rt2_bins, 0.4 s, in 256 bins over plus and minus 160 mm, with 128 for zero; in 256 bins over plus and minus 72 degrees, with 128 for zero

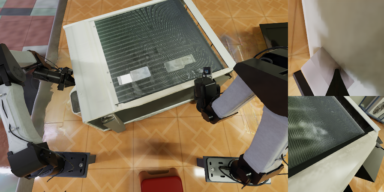R 346 -284 275, 73 -39 -56, -17 -90 40, 0. L 376 368 206, -2 -85 -53, 56 -45 69, 0. Camera 54 0 887, 36 2 -93, 3 -100 -1

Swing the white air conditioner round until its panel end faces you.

0 127 122 120 134 125 123 255 120 116 129 132 129 124 255
